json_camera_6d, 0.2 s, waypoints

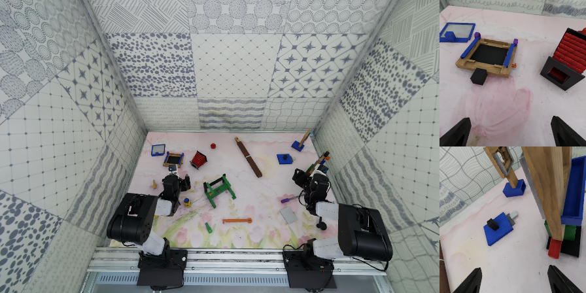R 432 144 927, 13 -42 90, 83 54 14, 69. L -221 166 957, -6 -36 93, 99 -11 2, 87. Camera 906, 0 -62 -78
{"right": {"position": [0.432, 0.144, 0.927], "rotation": [0.542, -0.726, -0.423, 0.830, 0.541, 0.135], "gripper": 0.069}, "left": {"position": [-0.221, 0.166, 0.957], "rotation": [-0.091, -0.927, -0.363, 0.994, -0.106, 0.021], "gripper": 0.087}}

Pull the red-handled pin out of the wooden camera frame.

{"right": {"position": [0.472, 0.168, 0.933], "rotation": [0.855, -0.402, -0.329, 0.488, 0.839, 0.243], "gripper": 0.036}, "left": {"position": [-0.221, 0.166, 0.957], "rotation": [-0.091, -0.927, -0.363, 0.994, -0.106, 0.021], "gripper": 0.087}}
